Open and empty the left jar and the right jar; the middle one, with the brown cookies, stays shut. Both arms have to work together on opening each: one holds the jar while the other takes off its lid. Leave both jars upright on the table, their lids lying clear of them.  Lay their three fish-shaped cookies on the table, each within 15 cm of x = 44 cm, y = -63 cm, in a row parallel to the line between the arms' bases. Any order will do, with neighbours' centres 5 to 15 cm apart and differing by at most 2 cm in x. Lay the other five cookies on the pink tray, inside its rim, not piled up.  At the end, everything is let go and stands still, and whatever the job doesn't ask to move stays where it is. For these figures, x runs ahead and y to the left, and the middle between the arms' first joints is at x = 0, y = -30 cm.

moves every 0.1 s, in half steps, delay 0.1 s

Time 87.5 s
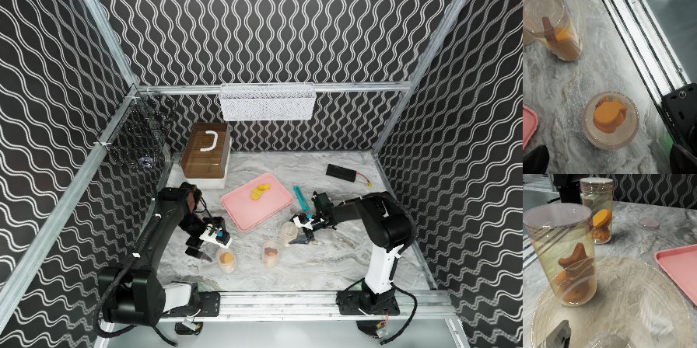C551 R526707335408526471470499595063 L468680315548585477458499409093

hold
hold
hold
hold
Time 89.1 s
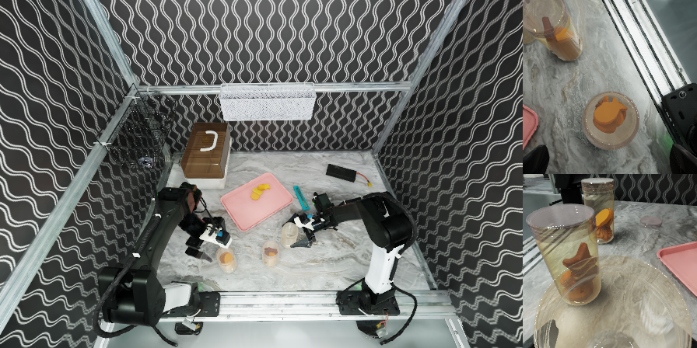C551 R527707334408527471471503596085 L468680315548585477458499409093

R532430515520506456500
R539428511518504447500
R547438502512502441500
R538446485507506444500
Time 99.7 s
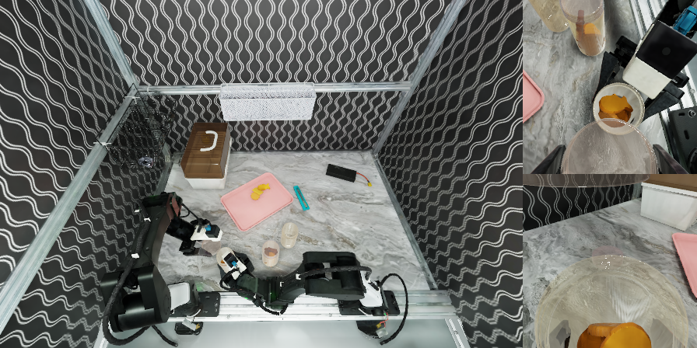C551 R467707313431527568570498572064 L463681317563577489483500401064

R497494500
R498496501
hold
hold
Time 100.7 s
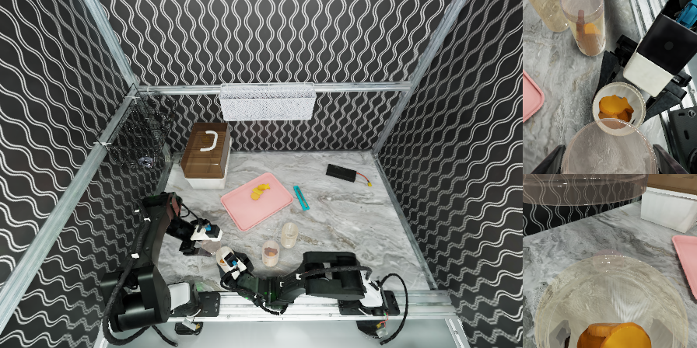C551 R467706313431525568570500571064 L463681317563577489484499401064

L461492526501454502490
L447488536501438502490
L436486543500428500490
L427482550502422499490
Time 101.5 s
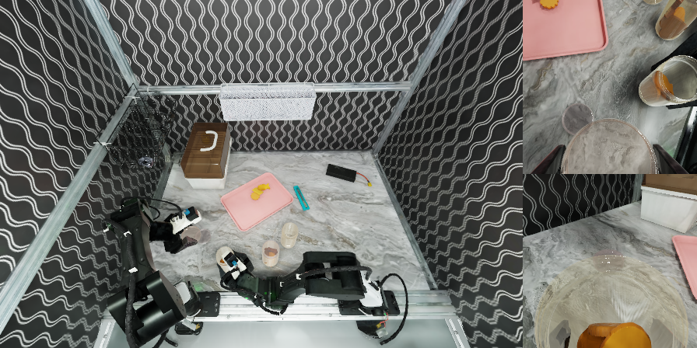C551 R467706313431525568570500571064 L442679327554579529549499413064

R498484501 L426544562506430495490
R497462503498500494490 L433576554505434496490
R495442504495500494490 L431590555507436499490
R493420504492498491490 L427596556510436502490
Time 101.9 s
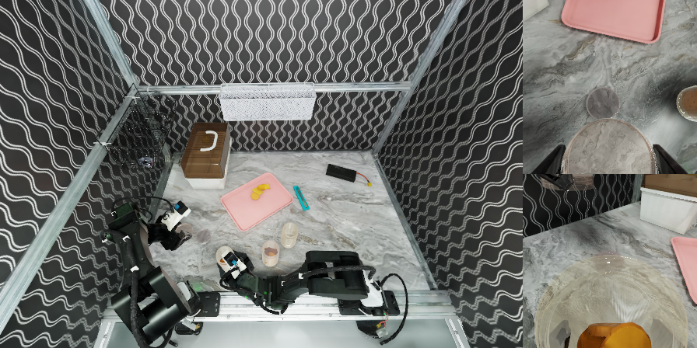C551 R467703313431526568570499571064 L432687333543579544575496434064

R487408503491498489490 L418596558511436506490
R488410508488498486490 L418590558515440508490
R494422511487498482490 L421586556515446508490
R511450530480496477490 L433574548516458510490
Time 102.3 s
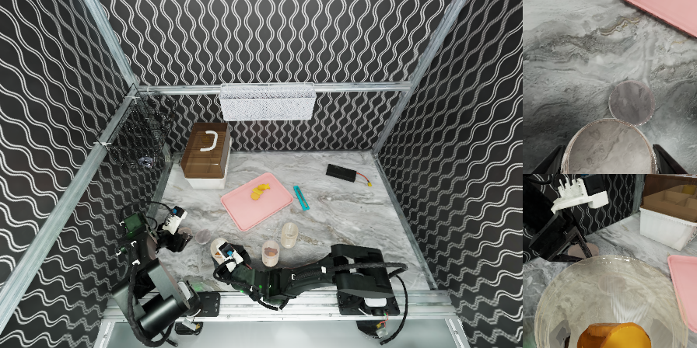C551 R465685313431528567570503571064 L425704337531579553591493458064

R527472546472494474490 L442562540516468510490
R550506578456494474490 L454548532515480511490
R566526596442494476490 L464542526513488512490
R578544607426494482490 L473532521512492511490
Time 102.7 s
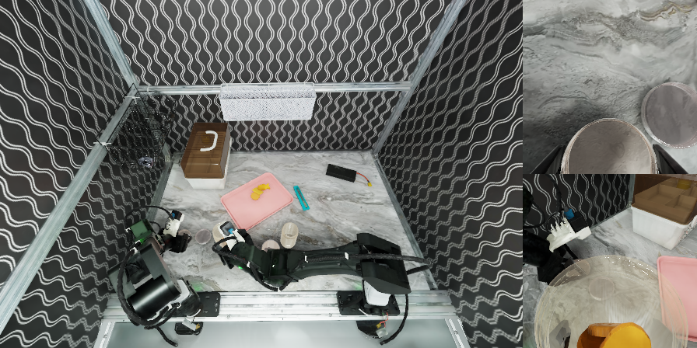C551 R470678324434541563571508570064 L420715341523578558596493472064

R582552603416496486490 L479528516509496511490
R581554586408498495490 L482520513508496509490
R576550569402500503490 L484514509508498509490
R570552553399504509490 L488510505507498508490
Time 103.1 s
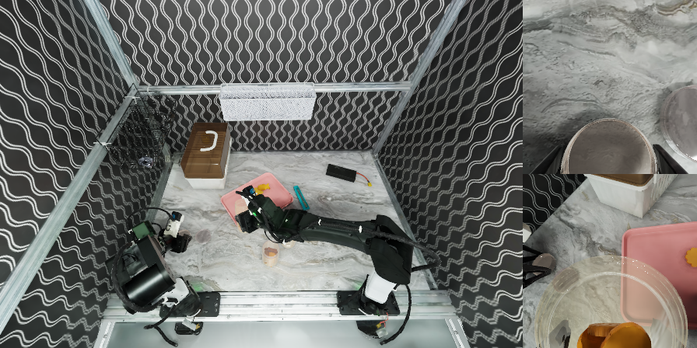C551 R485682348439563548576530557064 L418719342520577560596496473064

R567560543397506513490 L491508502505498506490
R563572530395510517490 L493508501504498505490
R565572520394512521490 L494508500
R560562511396514527490 L494510500
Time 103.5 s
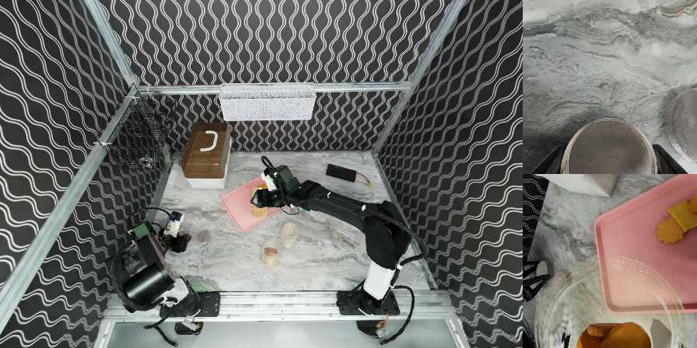C551 R499686362437573526577557530064 L418719343519576562596498473064

R555548511401516533490 L496508498
R543542500414512533490 L494502500
R533542495424510532490 L496500501
R518546490443502526490 L496498501
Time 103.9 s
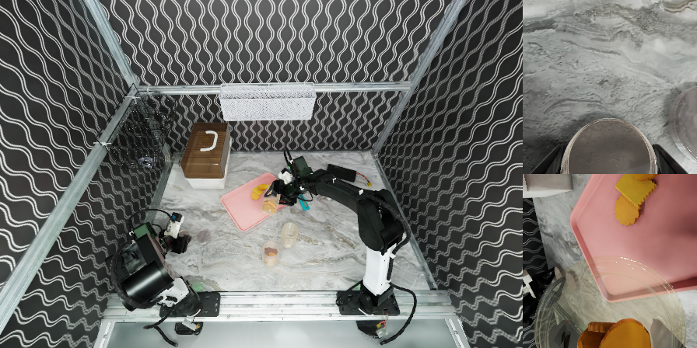C551 R509693369430571508571571496064 L418721343518576562596498474064

R509548489458498518490
R501554489471494512490
R501556492479494510490
R500554494484494509490
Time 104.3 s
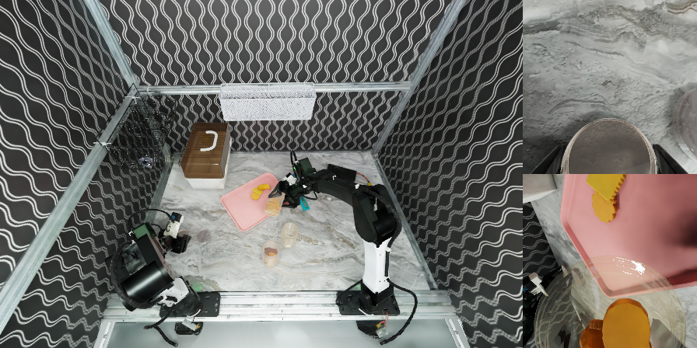C551 R513699370424565498564574479063 L417720343517576563597499474064

R503552495487494506490
R502544490486494505490
R501536483487494503490
R500528482487492503490
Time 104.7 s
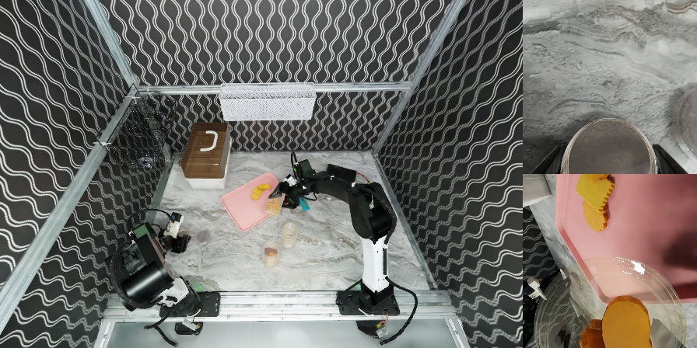C551 R514703372423564498563575478063 L417720343517576563597499474064

R500526482487492503490
R500524482487492503490
R500524482486494505490
R501522483487494503490
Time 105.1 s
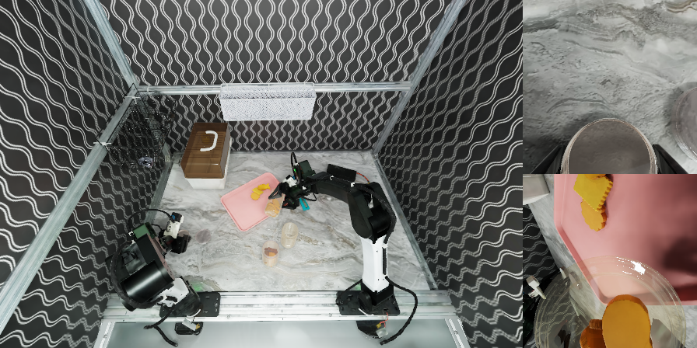C551 R514704372423564497563575478063 L417720343518576562597499474064

R501512486491496502490
R501504489496498501490
R500498494
hold
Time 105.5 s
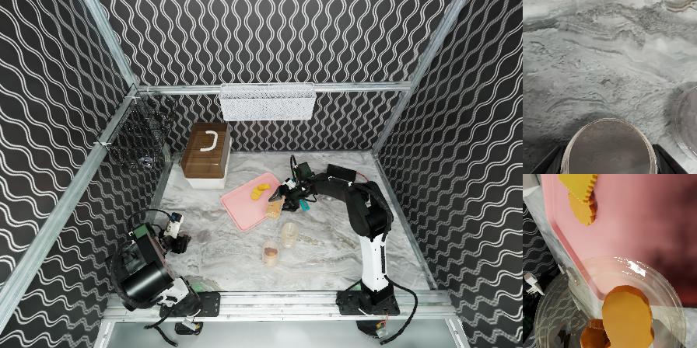C551 R514706370422562493562575476063 L417721343518576562597499474064

hold
hold
hold
hold
hold
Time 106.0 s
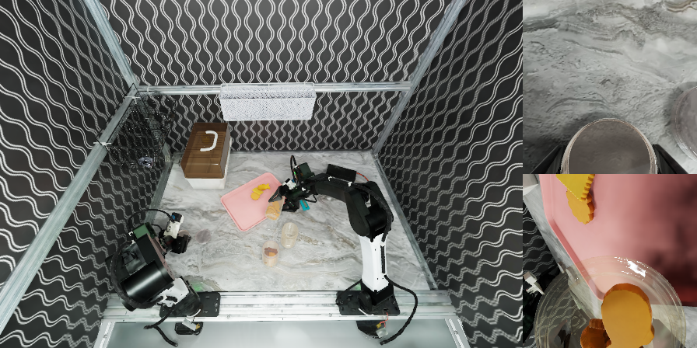C551 R514707370422562492562575476063 L417721343518576562597499474064

R498496501
R498496501
R497496503497502500490
R497498505494504500490
R494500508487510498490 L500492500501500502514
R491502514480516499490 L500486500501500502513
R486502518475520498490 L499472498500500500510
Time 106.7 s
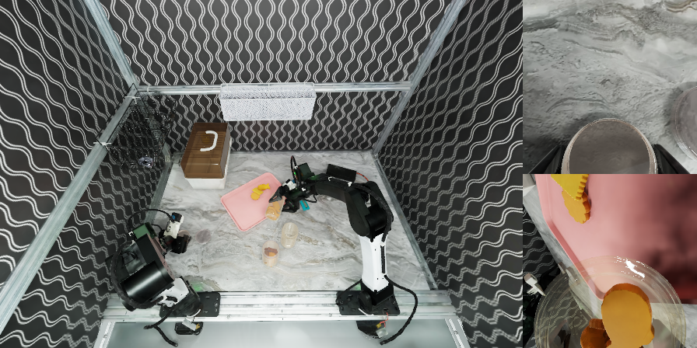C551 R514707369422562492562574473063 L417720343518576562597499474066

R484504524469524498490 L499460496
R483506523468524496490 L499446493
R486508520465524496490 L504438489
R488506516466524495490 L508438485
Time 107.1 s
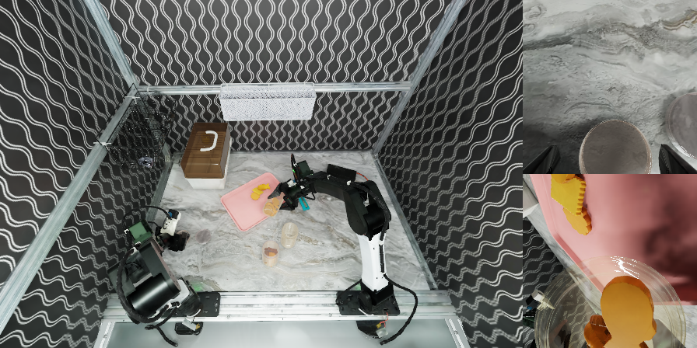C551 R512706373422562493558569457063 L416713343516575564597501475076

R488504516466524495490 L511442485495504497500
R482504513468522496490 L514454485493504495500
R477508510468520496490 L514464485493504495500
R466510498466516495490 L512480487495502494500
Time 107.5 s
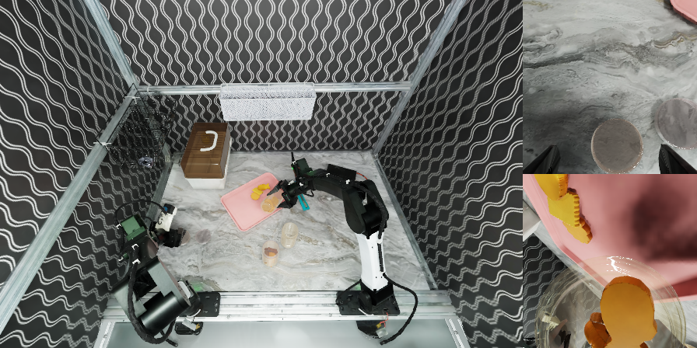C551 R511705375422562493554561442063 L415703343515575564597502475076

R455512489466512495490 L511490491496502495500
R446510481468510494490 L508496493
R443508478468510494490 L506496498
R443506478465512493490 L504494502
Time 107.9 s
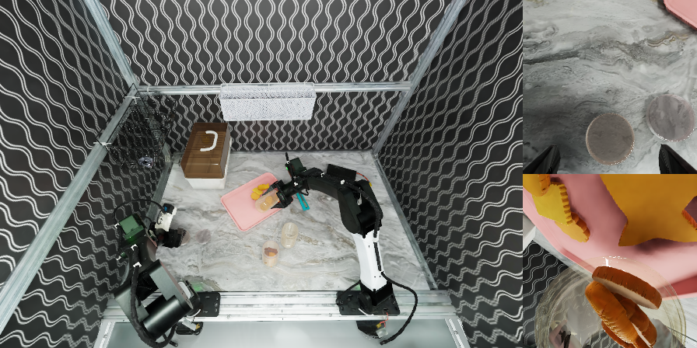C551 R505704374422562489551552431063 L417701341517577562597499476076

R445506479464512492490 L503494503
R444506482462514490490 L501492504
R446506481461514492490 L501494504
R448506477462512493490 L501494504
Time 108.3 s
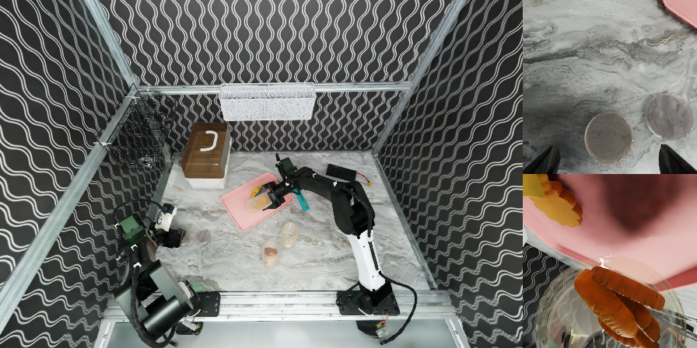C551 R497703371423562484549540422063 L417701341517577562597499475076

R448506474463510495490 L501498502
R449504473465506496490 L503498500
R448504468466502501490
R448502468466500501490
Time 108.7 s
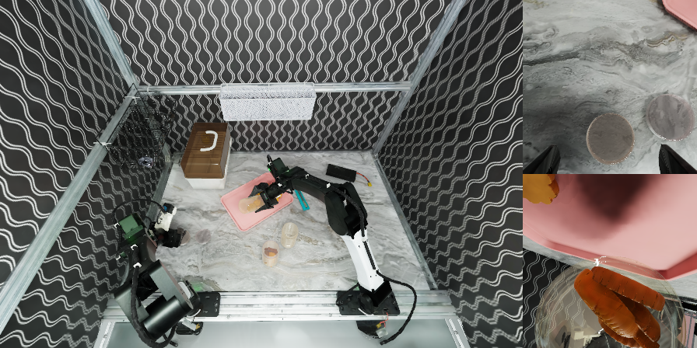C551 R489702368423560478546528416063 L416701341516576562597500475076

R447502467466500501490
R445502468464498502490
R446502465463498500490
R450504464466496501490
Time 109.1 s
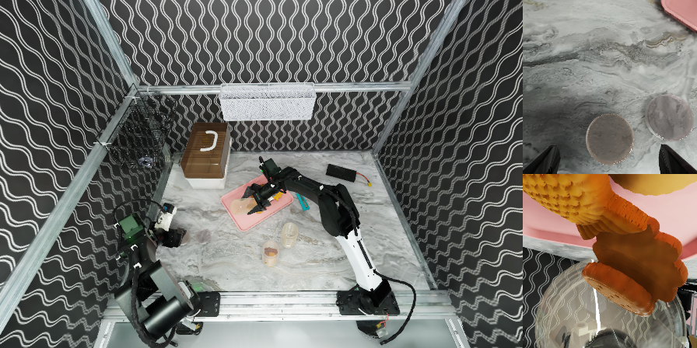C551 R482700365422556471546519413063 L417701341517576563597500475076

R453508461467494499490
R461510462473492500490
R467512465477492501490
R478514472484494500490
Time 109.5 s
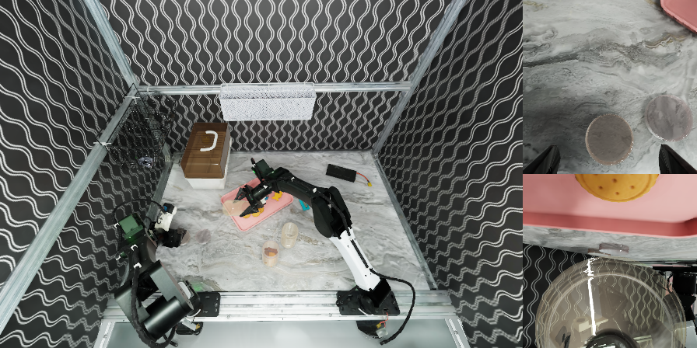C551 R474698360422549462549510413063 L417700341517576563597499474076

R484516479489494499490
R489516488490496498490
R492518491493498498490
R495522491492498497490
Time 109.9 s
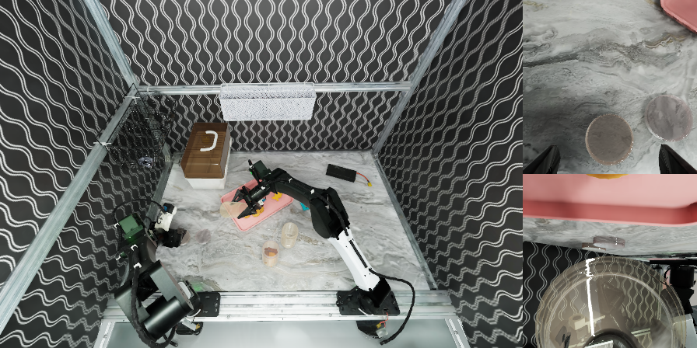C551 R472697358422547459550508414063 L417700341517576563597499474076

R496522493493498495490
R496522493493498495490
R496520493495500497490
R496512493
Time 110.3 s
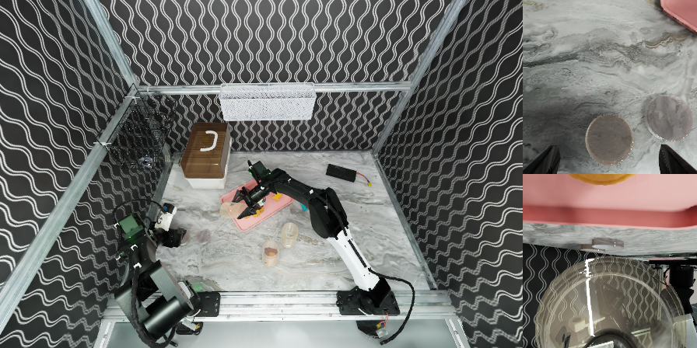C551 R472698358422547458551506414063 L417700341517576563597499474076

R499504496
hold
hold
hold
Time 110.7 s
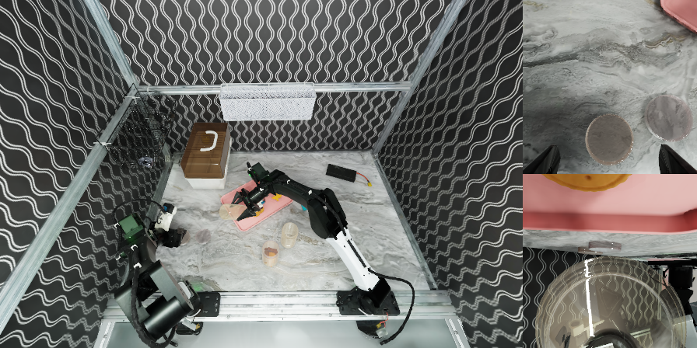C551 R472699357423547457551504414063 L417700341517576563597499474076

hold
R500496503
R500494503
R500494503
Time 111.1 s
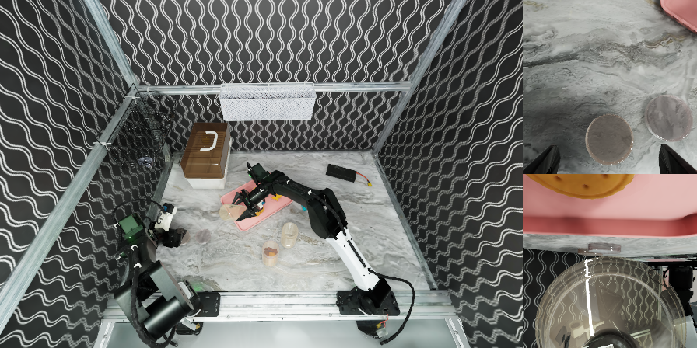C551 R472700357423547457551504414063 L417700341517576563597499474076

R501490502
R503484500
R507468499
R510454496
R530430501511496506490
R543408507523492514490
R572388519548484527490
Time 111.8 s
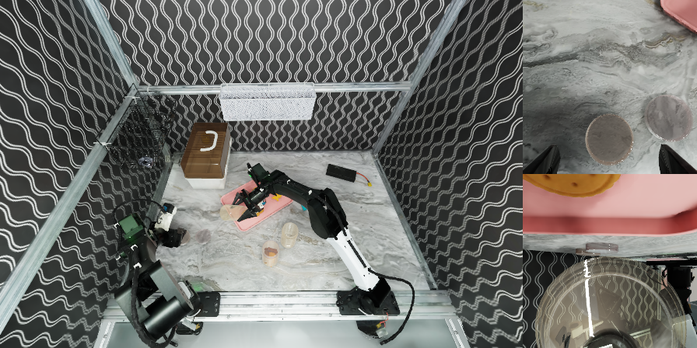C551 R473699356423547456552504415063 L417700341517576563597499474076

R598384536565478538490
R622394542584472544490
R632408541595468547490
R634426526602466546490
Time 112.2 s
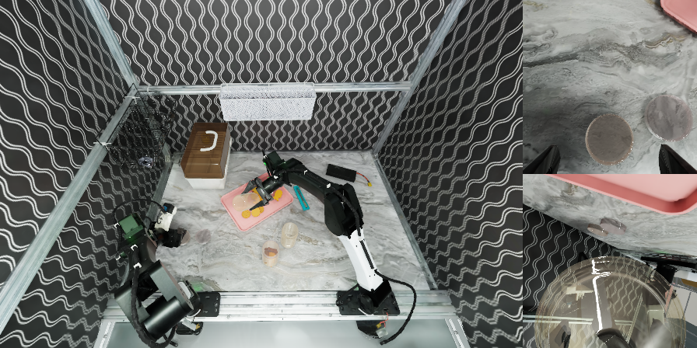C551 R484685361419545462554531422063 L417700341517576563597499474076

R631434516609464545490
R629442507615464543490
R627446503620466543490
R626458496624470538490
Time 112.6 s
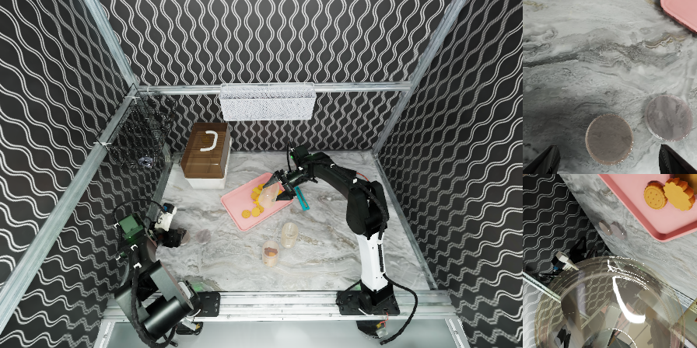C551 R509677366414543474551575458063 L417700341517576563597499474076

R625466491628474534490
R623476488633478527490
R621482487636480522490
R620492482638484512490
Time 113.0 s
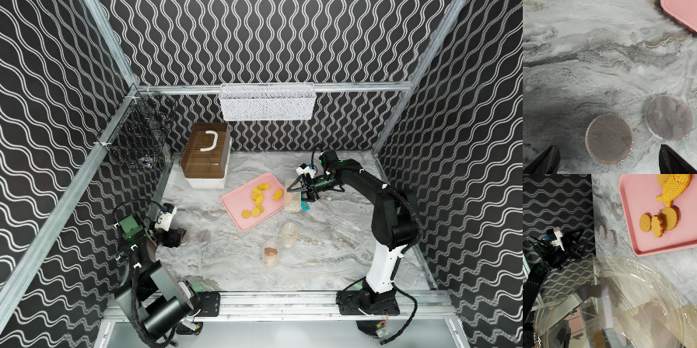C551 R531677363409541489541591507063 L417700341517576563597499474076

R619502478640488505490
R620516470639492495490
R620524464638496488490
R617534461635500478490
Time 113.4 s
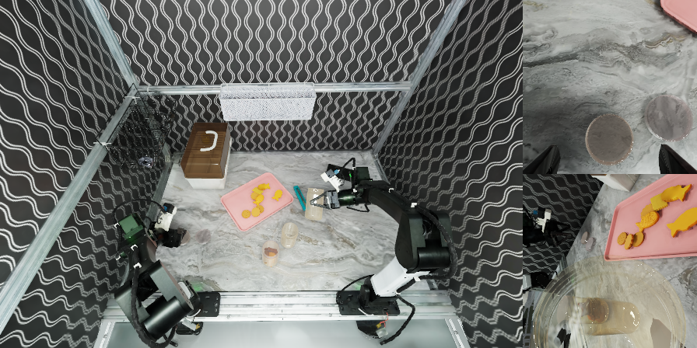C551 R552682356409539512539573556063 L417700341517576563597499474076

R616542457631502470490
R595548460617500469490
R576550465603498469490
R540548476578492480490
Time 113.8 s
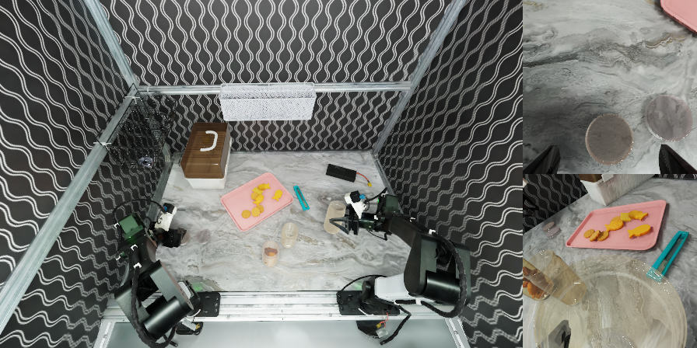C551 R571693348415536539550531581063 L417700341517576563597499474076

R518546484560488487490
R502540493543486497490
R497540497531488502490
R497528500524492503490
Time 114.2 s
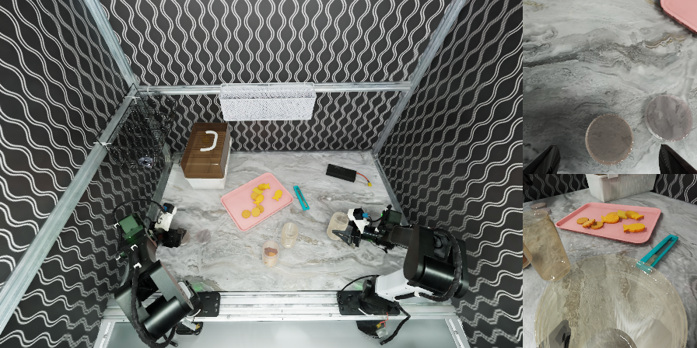C551 R574702344415530543548508587063 L417700341517576563597499474076

R498520501518496503490
R501510504514498501490
R501508504511498501490
R503504503507498502490
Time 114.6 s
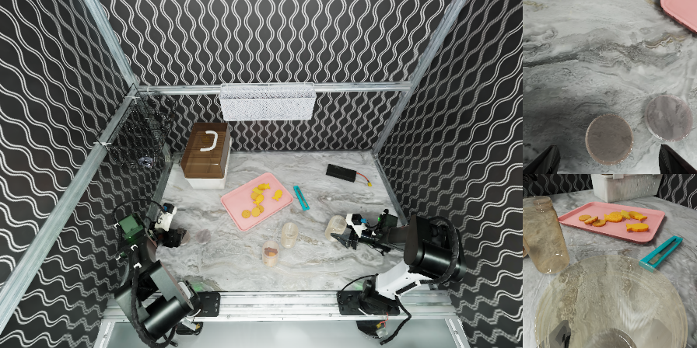C551 R573707344414527543546502589063 L417700341517576563597499474076

hold
hold
hold
hold
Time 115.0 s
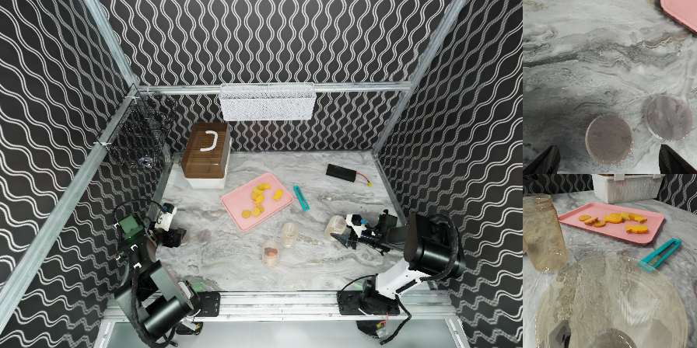C551 R573707344414526543545500589063 L417700341517576563597499474076

hold
hold
hold
hold
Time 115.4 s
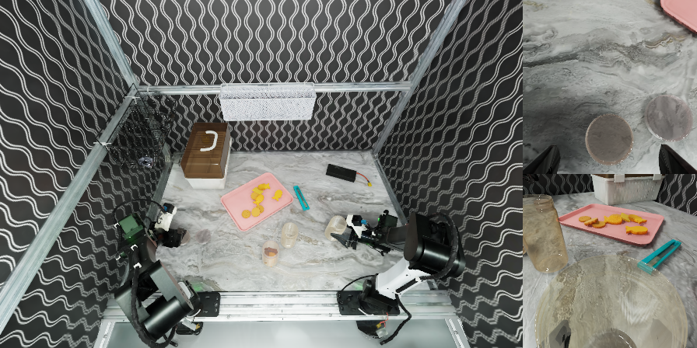C551 R574707344413525544545500589063 L417700341517576563597499474076

hold
hold
hold
hold
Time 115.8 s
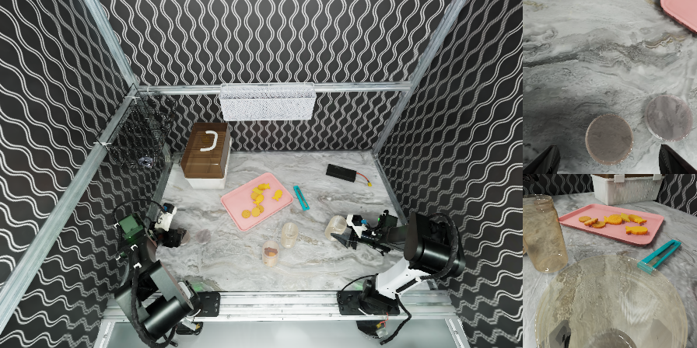C551 R574707344413525543545500589063 L417700341517576563597499474076

hold
hold
R500496500499502496517
R503494500499502496517
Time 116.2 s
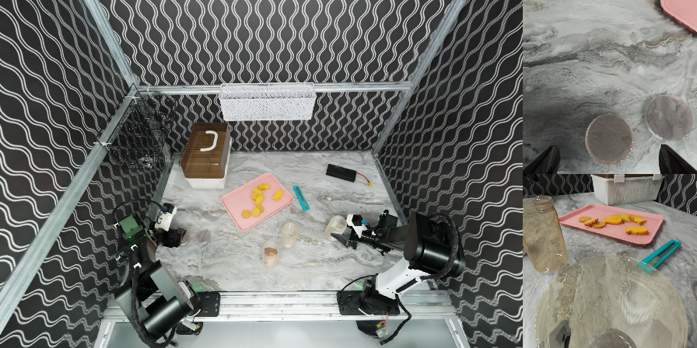C551 R574707344413525543545500589063 L417700341517576563597499474076

R509480495494504487522
R515468492490506479510
R525450489485508465505
R528444481477508459500
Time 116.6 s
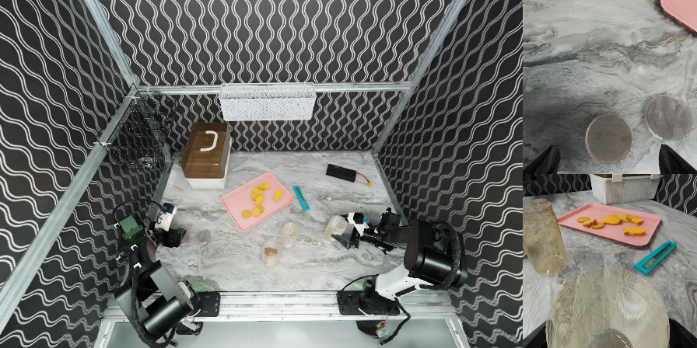C551 R575702345415529545546498589088 L417700341517576563597499474076

R530446471468506454500
R531452460461502452500
R516458470456498453500
R498460480456496453500
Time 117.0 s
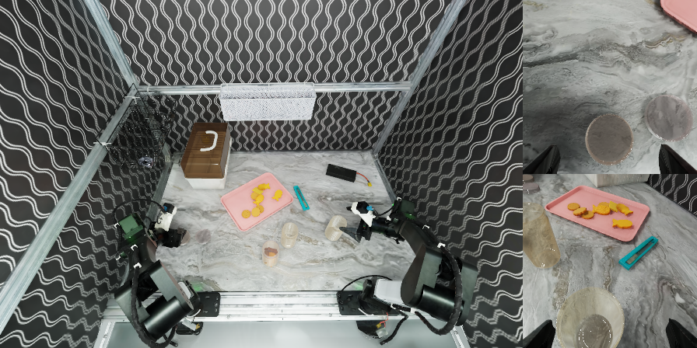C551 R581689345425549545548493587088 L417700341517576563597499474076

R462466515459494456500
R439468546463496458500
R418476582469502461500
R411488607471508461500
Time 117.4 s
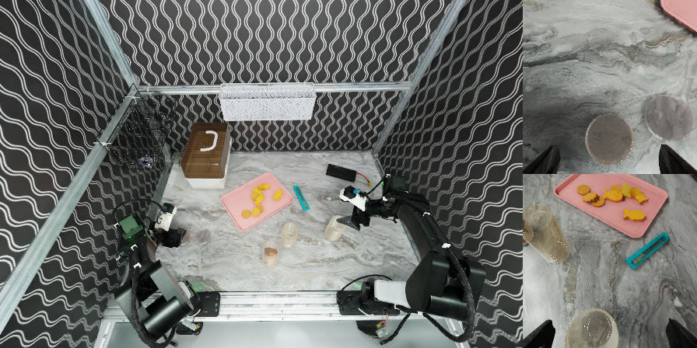C551 R572679350433568530537496593088 L417700341517576563597499474076

R409506614477512462500
R410518616481512460500
R417544605485512462495
R418562598488510462495
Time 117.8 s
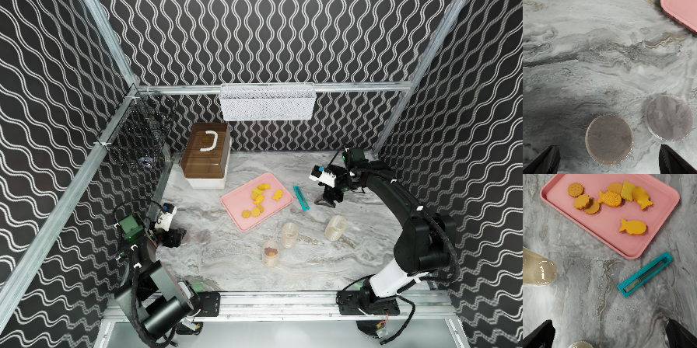C551 R554679368444581518533502594087 L417700341517576563597499474076

R421586585490508464492
R420598581492506464495
R421606574495506467493
R426606567496504469495
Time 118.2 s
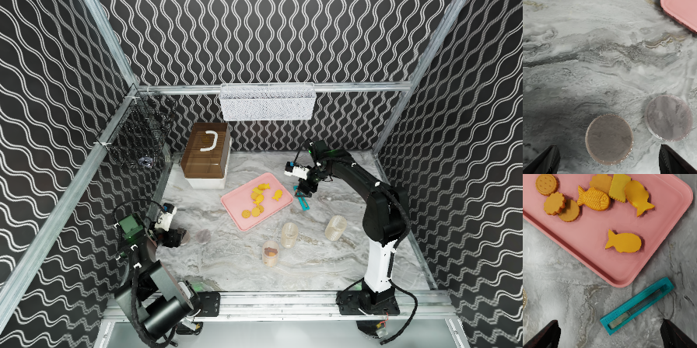C551 R538693381457590510532504595078 L417700341517576563597499474076

R443588553499504474495
R455570542501504477500
R480538526503506482500
R493516517505506488500
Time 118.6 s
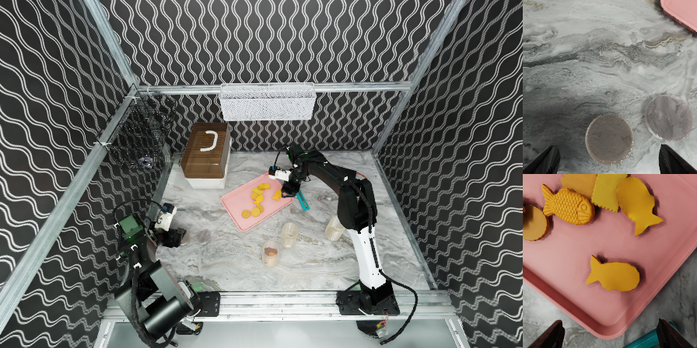C551 R528707389465593507531504595073 L417700341517576563597499474076

R502504509505504490500
R504502507505504493500
R502500506505504493500
R501500507505504493500
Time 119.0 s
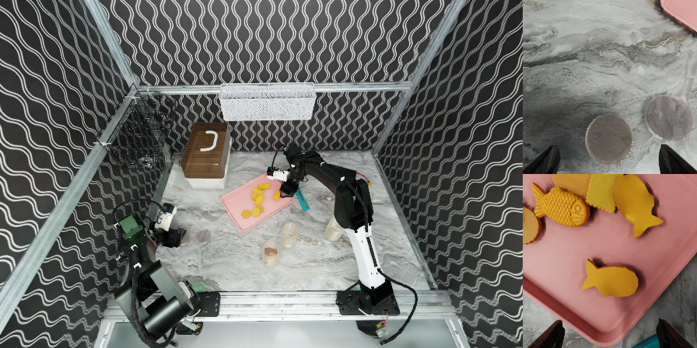C551 R527708390468595507532503595073 L417700341517576563597499474076

R500500506505502496500
R498498504
hold
hold
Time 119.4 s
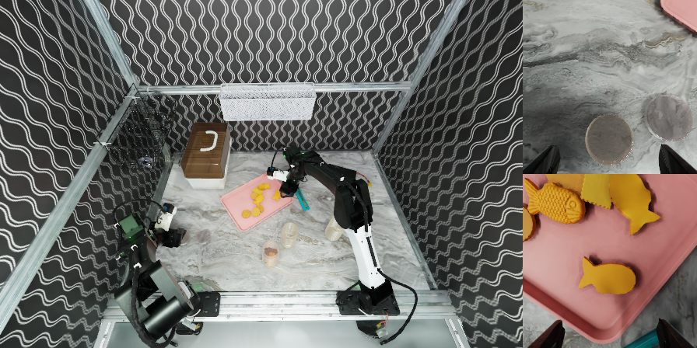C551 R528709390471595508533502594073 L417700341517576563597499474076

hold
hold
hold
hold
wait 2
